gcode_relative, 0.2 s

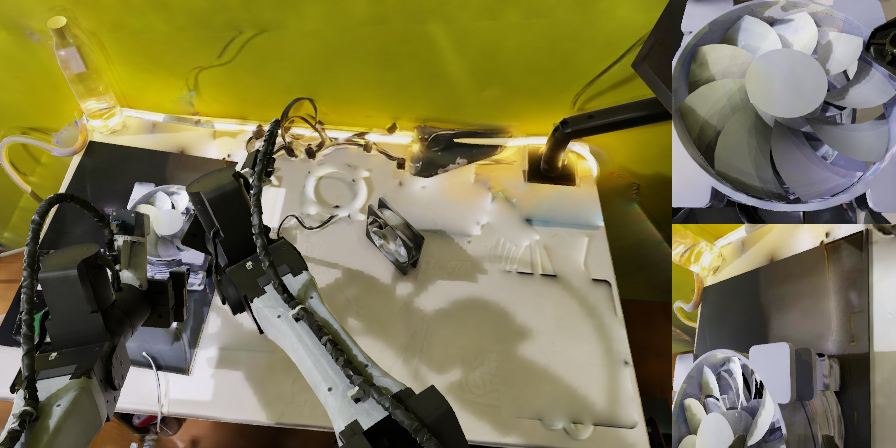R 367 334 110, 43 67 -60, 26 -73 -63, 35. L 271 368 92, 74 26 -62, 33 -94 -1, 79. Camera 71 11 754, 48 21 -85, 41 -91 0

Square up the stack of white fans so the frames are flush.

T1 G91 G1 X0.1 Y0.2 Z0.4 A0.0 B0.0 C0.0 S34.4
T2 G91 G1 X0.0 Y0.0 Z0.0 A0.0 B0.0 C0.0 S79.9
